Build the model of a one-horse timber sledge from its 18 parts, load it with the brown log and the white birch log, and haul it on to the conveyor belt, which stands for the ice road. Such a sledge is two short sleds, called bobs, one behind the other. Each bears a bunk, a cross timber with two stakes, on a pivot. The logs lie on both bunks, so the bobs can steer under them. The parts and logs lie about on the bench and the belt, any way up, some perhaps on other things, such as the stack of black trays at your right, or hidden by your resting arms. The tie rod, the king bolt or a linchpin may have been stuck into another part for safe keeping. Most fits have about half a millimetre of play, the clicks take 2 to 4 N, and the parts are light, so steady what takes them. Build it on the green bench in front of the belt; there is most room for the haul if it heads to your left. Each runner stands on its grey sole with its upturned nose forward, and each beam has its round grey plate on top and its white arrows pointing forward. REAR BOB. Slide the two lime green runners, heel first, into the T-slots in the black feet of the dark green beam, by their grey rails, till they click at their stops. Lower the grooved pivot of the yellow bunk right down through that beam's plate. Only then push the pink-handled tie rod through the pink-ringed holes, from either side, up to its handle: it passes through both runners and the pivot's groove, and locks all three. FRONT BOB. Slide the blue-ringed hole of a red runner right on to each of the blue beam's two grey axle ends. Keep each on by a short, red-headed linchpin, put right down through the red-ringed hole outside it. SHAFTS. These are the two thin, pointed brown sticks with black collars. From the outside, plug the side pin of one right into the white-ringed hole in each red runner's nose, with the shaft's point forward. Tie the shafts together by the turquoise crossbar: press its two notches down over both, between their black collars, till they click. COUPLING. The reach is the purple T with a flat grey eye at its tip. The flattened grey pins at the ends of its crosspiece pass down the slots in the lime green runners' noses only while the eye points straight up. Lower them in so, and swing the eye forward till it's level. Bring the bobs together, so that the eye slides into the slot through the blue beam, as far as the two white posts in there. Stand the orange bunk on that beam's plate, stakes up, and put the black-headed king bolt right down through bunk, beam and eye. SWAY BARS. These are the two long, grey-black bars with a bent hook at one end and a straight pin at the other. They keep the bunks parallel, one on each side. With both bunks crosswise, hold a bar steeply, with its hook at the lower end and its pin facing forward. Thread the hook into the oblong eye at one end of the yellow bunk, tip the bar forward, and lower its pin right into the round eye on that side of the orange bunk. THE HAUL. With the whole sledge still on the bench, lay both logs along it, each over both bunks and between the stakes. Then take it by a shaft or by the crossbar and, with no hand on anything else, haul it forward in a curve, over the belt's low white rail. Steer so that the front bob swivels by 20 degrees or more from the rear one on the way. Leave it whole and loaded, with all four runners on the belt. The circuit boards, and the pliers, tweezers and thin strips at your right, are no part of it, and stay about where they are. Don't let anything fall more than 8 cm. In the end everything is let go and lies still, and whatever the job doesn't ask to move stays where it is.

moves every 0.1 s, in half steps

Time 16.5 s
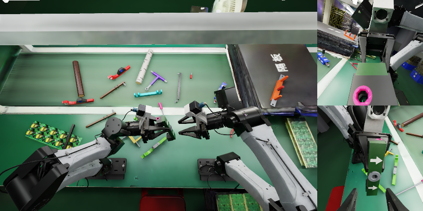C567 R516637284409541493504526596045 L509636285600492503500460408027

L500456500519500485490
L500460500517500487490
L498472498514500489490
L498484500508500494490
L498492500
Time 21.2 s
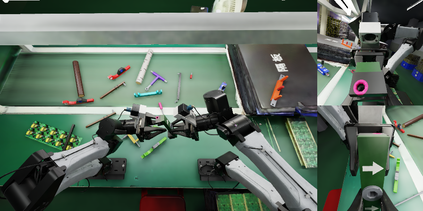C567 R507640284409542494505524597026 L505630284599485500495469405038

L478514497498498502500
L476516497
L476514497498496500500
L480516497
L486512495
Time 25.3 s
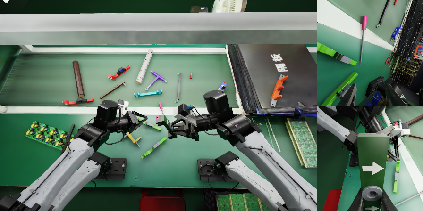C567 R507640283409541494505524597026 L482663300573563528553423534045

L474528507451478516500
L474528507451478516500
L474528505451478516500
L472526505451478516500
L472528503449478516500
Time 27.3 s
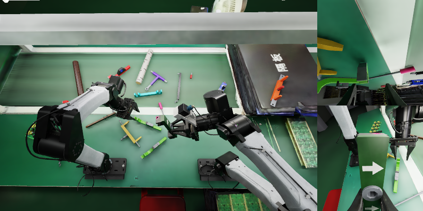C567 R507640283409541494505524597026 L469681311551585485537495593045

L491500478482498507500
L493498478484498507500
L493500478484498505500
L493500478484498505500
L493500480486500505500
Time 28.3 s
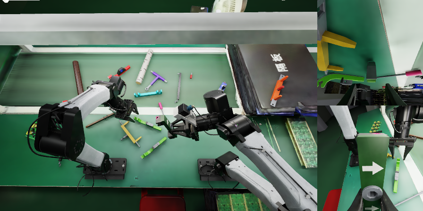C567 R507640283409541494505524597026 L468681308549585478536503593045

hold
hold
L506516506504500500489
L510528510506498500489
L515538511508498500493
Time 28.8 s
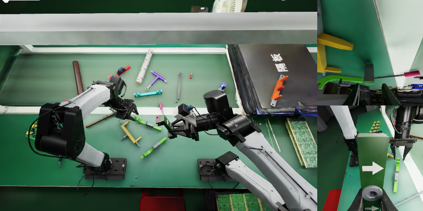C567 R507640283409541494505524597026 L468683309549585480535502594035

L512532507506498500500
L512528501
L512524497
L510526492
L510526492502502500500
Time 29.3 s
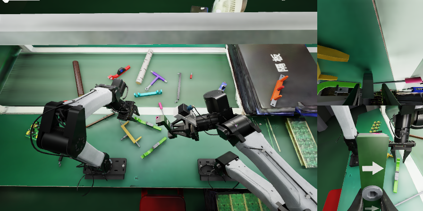C567 R507640283409541494505524597026 L469687309549585481534501594035

L510524494
L510524492500504500500
L510524490
L508518492
L506514492
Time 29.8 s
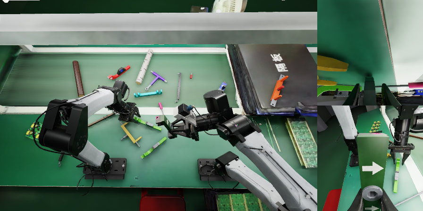C567 R507640283409541494505524597026 L470689308549585480534502594034

L506510494
L506510494
L506508494
L506508494
L504506494
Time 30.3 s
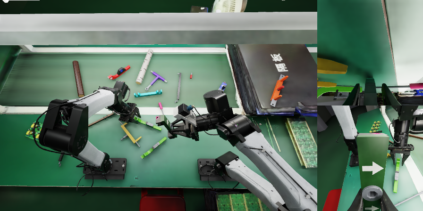C567 R507640283409541494505524597026 L471690307549585480535502594034

L502504498
hold
hold
hold
hold
hold
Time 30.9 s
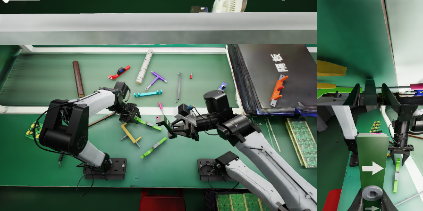C567 R507640283409541494505524597026 L471691307549585481535501594034

L500500498498500500465
L500500498498500500465
L500500498498500500486
L500500500498500500487
L500500500498500500487
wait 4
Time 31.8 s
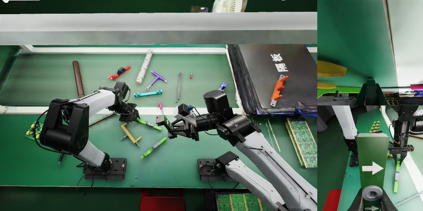C567 R507640283409541494505524597026 L471691307549585480535502594014

hold
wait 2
R490514504509498488490 L490474492502510506490
R480528509519498473490 L479448485502522510490
R473540513528496463490 L472436491509534516490
R473538523536498458490 L470430501517544515490
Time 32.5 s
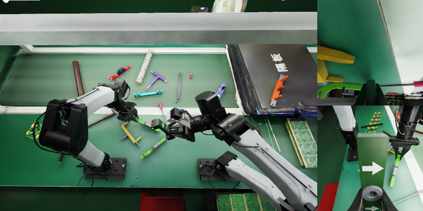C567 R504645283415552494503517598026 L468686307542587476543504590014

R475538531542500456490 L468436503521548515490
R477538533544502454490 L466442502521552517490
R480538535544502454490 L464446502521554517490
R482536535542502454490 L464446504523554517490
R482534535542502454490 L464444506525554517490
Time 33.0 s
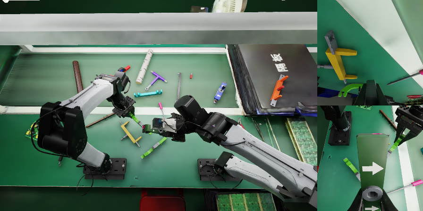C567 R499653285433574504500495600026 L463678309527593476567500574014

R479532531540500456490 L464444506525554517490
R479530529540498458490 L464442510525554519490
R479528531540498458490 L464442512525554519490
R477526529540498458490 L466442512525550517490
R477524529540498458490 L468442509525546517490
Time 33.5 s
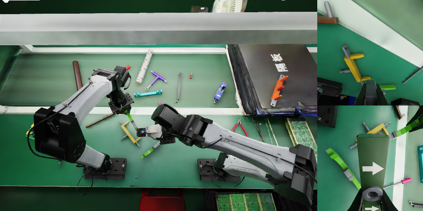C567 R493660287454587517490476596026 L459671311511598481586500551014

R479526527540496458490 L480446493523538513490
R479526527540496458490 L493450478520532509490
R481526527540496456490 L497462478514522505490
R481520527538496460490 L493474486510514504490
R491512524531498469490 L490488492506506504490
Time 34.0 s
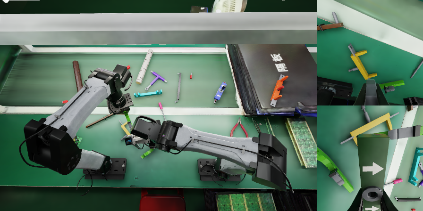C567 R487667288474591532476462589026 L458665309505599487592500538014

R495506520525500477490 L490492496504504504490
R495502516519500481490 L492492496506504502490
R488502511515498485490 L492492496506504502490
R488504509513498485490 L494492498506504502490
R490506506513498487490 L496492500
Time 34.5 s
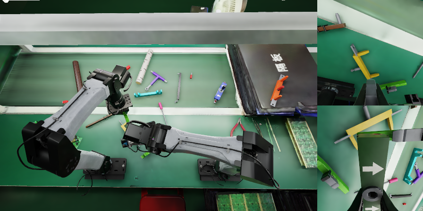C567 R485668289481591538471458586026 L457664308504599489593500537014

R490506506513498487490 L498496502
R490504506511498487490
R492500508510498490490
R496496510510500492490
R502494508508500494490
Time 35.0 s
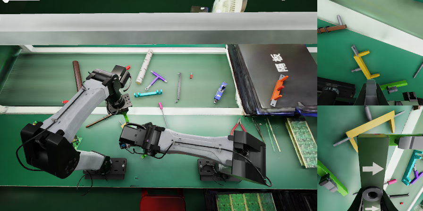C567 R483670289484590540468457585026 L457664309503599490593500536014

R502496508508500494490
R502496506508500494490
R500496506508500494490
R500496506506500496490
R502498506
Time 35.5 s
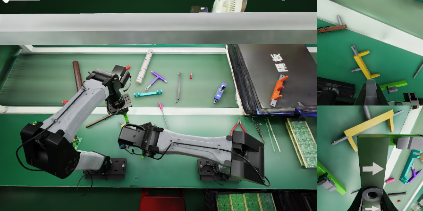C567 R483669289485589542468455583026 L457664309503599490593500536014

R502500504
hold
hold
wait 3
L506504500500500496490
L510506498
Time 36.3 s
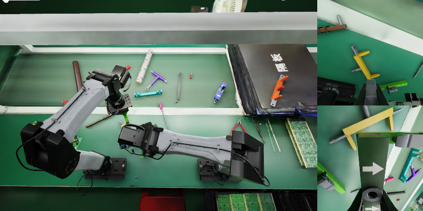C567 R483669290486589543467455583026 L457664308503599489593501536014

L512508495502502494490
L514506493502502494490
L510502496502500494490
L510498502502500494490
L508498504
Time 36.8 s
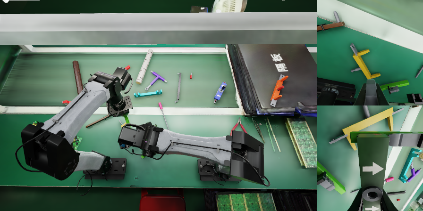C567 R483669290486589543467455583026 L458665307504599489594500535014

L508498504
L508498502
L506498502
L506498502
L504498502
hold
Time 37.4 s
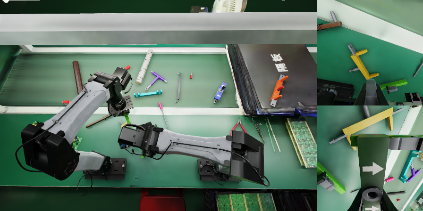C567 R483669290486589543467455583026 L459665307506599489594499535014

hold
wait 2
L500498498
L500498496
L500498496502498500490
L502500494
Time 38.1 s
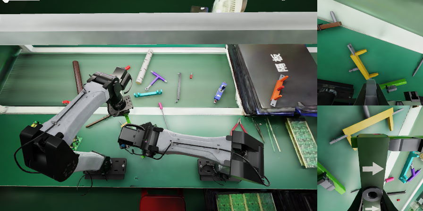C567 R483669290486589543467455583026 L459665307506599490594497535014

L502504492
L504508490
L502506492
L502504496
hold
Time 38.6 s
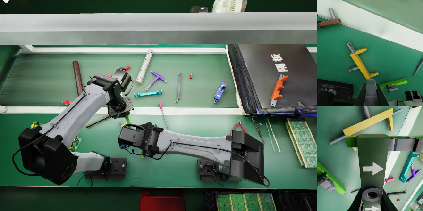C567 R483669290486589543467455583026 L459665306506599490594497535014

hold
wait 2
L504506494
L505508488
R498498502502500502490 L507510480
R494496506 L507510476498498500490
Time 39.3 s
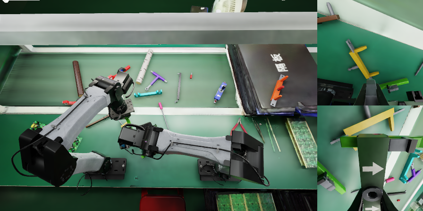C567 R483669289486589543467455583026 L460666304506599490594498535014

R489486517506506508490 L507512468494498498490
R485480525511508512490 L508512460488498499490
R481472531515510515490 L508512452486498499490
R478468537517514519490 L508512446482500499490
R474462543519516521490 L504510446480500499490
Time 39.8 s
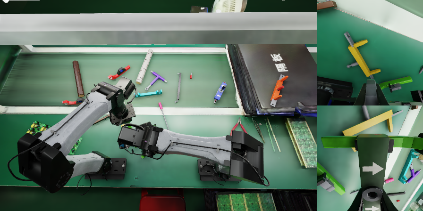C567 R483669290485589543467455583026 L461668299506599489594499535014

R472454547521516525490 L502508446476500499490
R472458545519516523490 L500508452478502501490
R476460541517514521490 L500510458480502501490
R479468531513512517490 L501508468484502501490
R483476525511508514490 L499506474488500501490
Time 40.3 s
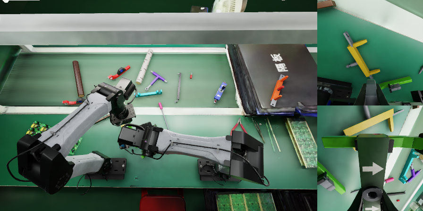C567 R483669289486589543467455583026 L461669299506599490594498535014

R487480519509506512490 L499506480490500500490
R489484515506506510490 L499506486492500500490
R489486515506506510490 L499506486492502500490
R492488510504504508490 L500504490494500500490
R494492506504502506490 L500504494496500500490
R496496502502502504490 L500502498498500500490
R500500498500500502490 L500502502500500500490
R500502496 L500502504
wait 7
R504500500
R504498500
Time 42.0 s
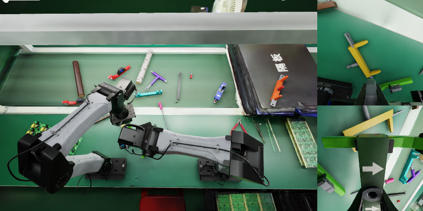C567 R483670290485589543467455583026 L461669299505599490594499535014

R504498500
R504496498
R504496498
R504498500
R502498500
hold
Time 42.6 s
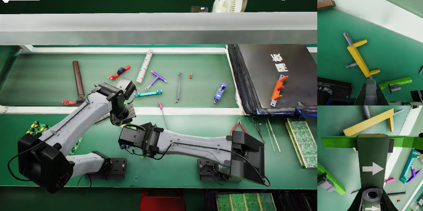C567 R483669289485589543467455583026 L461669299506599489594498535014

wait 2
L498498496500500502514
L494498490496500502514
L494484492496500502513
L490472494
L490462498500502504500
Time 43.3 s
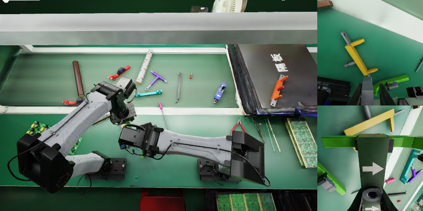C567 R483670289485589542467455583026 L463667300508599490593496535027

L490458500500502504500
L488472495
L486482491498500506500
L486494491496500506500
L484496491496500506500
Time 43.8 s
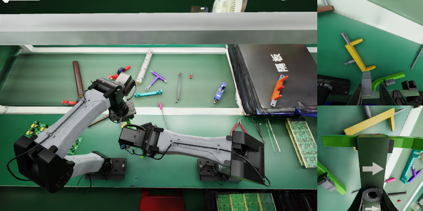C567 R483670289486589542467455583026 L463663301508599491594495535027

L486494491498500506500
L486496491498500506500
L488496493498500506500
L490496494
L492496498
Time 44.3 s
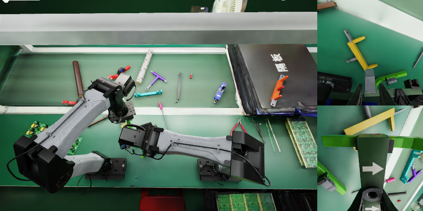C567 R483670289486589542467455583026 L462663299507599488594497535027

L492496500
L496498502
L498498502
hold
hold
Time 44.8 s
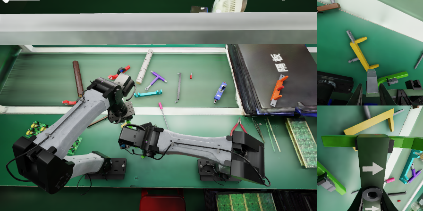C567 R483669289485589542467455583026 L461662299506599489594498535027

hold
R513488485504486490490
R527476469507472484490
R538462454513458479490
R544452446515452477490
R554474456513454471490 L513490475496494492530
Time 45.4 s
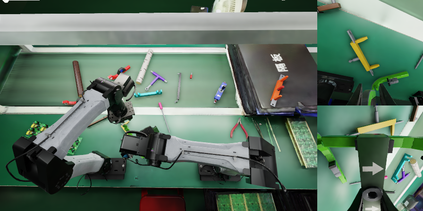C567 R485661283481588544450452572026 L461662299506599489594499535034

R560500463510458465490 L526480449489488484530
R561520477508468464490 L529478437485486481516
R563528479506468462490 L536484416477482479500
R563528477504466462490 L538494404469478477500
R557524481504472466490 L532502410469480481500
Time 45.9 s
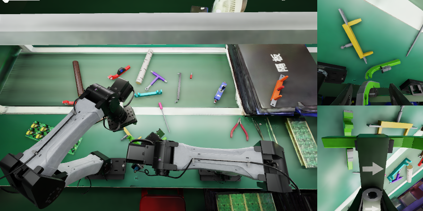C567 R492661278485589544429460557026 L466657289518597487590489542057

R559524481504470466490 L532518412469478481500
R561524481504468464490 L536534412469478479500
R561524483502470466490 L534540420471478481500
R561522483502470464490 L539548432475478479500
R563524483502470464490 L541554442479478477500
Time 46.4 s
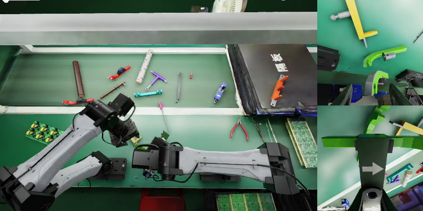C567 R499662275490590543415470543026 L470663275529593477584486552057

R563524483502470464490 L540560444479480479500
R561522485502470464490 L540556450481482479500
R559520487500474466490 L540548460485482481500
R554520490501476470490 L537544466485484483500
R552520492501480472490 L531536471487486485500
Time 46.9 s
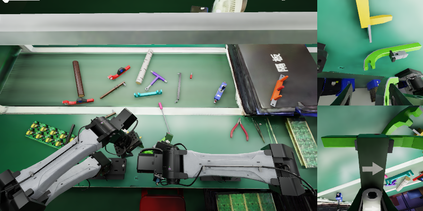C567 R504663272494590542406480529026 L475673266539588473578483560057

R548518492501482474490 L527530477487488487500
R544518494501486476490 L521524479489492488500
R544518492501486476490 L517516485490494492500
R546518492501488476490 L513510487492496494500
R548518492501486476490 L509508488492498496500
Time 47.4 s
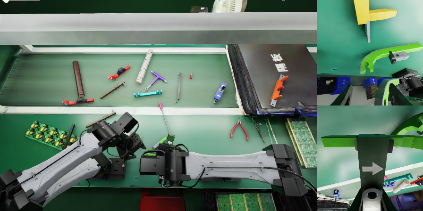C567 R507664271496591542403486521026 L477676265544586474575481563057

R550518494501486476490 L505508486490498496500
R552518494501486474490 L503508486490498496500
R548518494501488476490 L503510484490500498500
R542518496501490478490 L501508488492500498500
R536516496501494480490 L502504492
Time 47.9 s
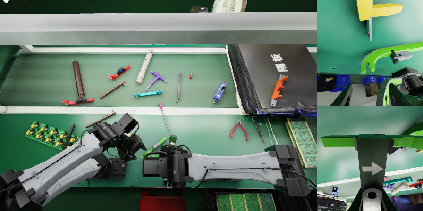C567 R509665270498591542402490516026 L478676263545584471574482564057

R534514498501496482490 L502502496
R532514499501496484490
R532514499501498484490
R528512499501498486490
R518506499502498490490
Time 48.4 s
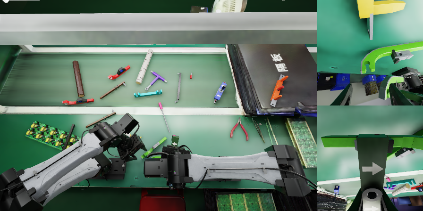C567 R513666270502591542401496514026 L478676263546584471574482564057

R510504502
R506504502
R502504500
hold
hold
hold
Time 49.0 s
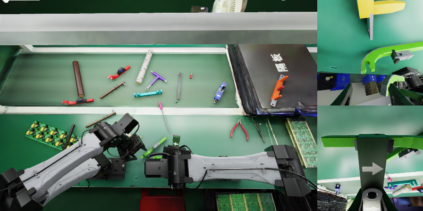C567 R514666270504590543401498513026 L478676263546584470574482564057

L510516504504498498489
L518528505504498496489
L522532509506496496493
L521526511506496496500
L516520509506496496500
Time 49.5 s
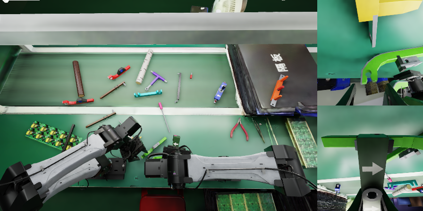C567 R514667270504590543401498513026 L480682262546584470575482564046

L510518508
L508518506504498500500
L506516504
L506512506
L502510506504498502500
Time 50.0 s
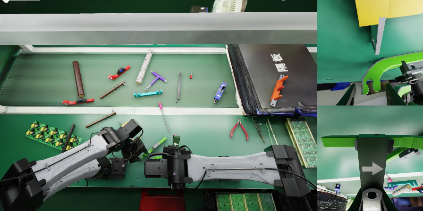C567 R514667270504590543401498513026 L480685260546583469575482564046

L500512504
L500512502502498504500
L500510504
L500504508
L500502508
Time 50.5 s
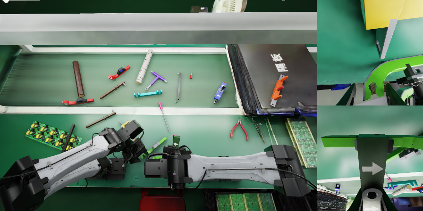C567 R514667270504590543401498513026 L480686260545584469575484564046

L500502508
L500502508
L500502506
L500500504
hold
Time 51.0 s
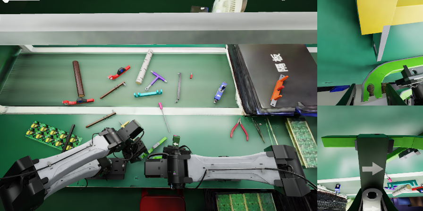C567 R514667270504590543401498513026 L480687261545584471574483565046

hold
hold
hold
L500500500500500498460
L500500500500500498460
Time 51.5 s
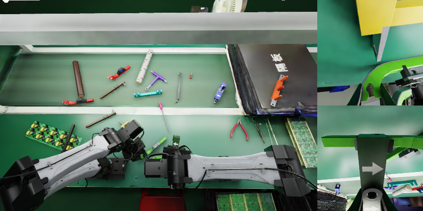C567 R514667270504590543401498513026 L480687261545584471574483565026

L500500500500500498474
L498500500498500500475
L498500500498500500475
hold
hold
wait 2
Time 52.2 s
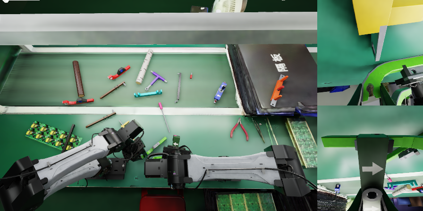C567 R514667270504590543401498513026 L481687261545584471574482564026

hold
hold
hold
hold
L488478503506516502490
L478454509512532503490
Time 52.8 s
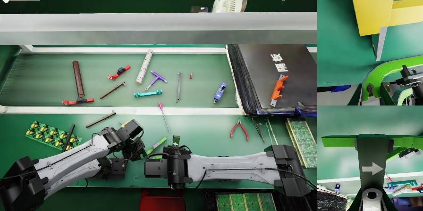C567 R514667270504590543401498513026 L480686261544585470576483562026

R494498500500496500490 L476446537518542505490
R488498501500490502490 L479450565524548505490
R471498527500492502490 L477468575526550507490
R458498552500494500490 L473476571526552509490
R460498556 L476482553524544505490
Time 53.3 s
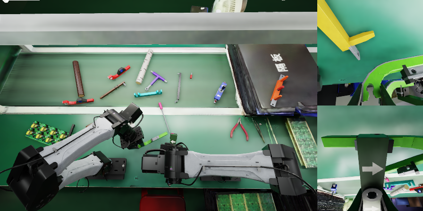C567 R511667272503591542401498512026 L477679272535588468588481544026

R457498562 L481478559526544503490
R455496566500494500490 L479478563526546505490
R460496556500494500490 L483480557522538505490
R459496562500498502490 L483478565524540505490
R461498566500500500490 L481478567524544507490
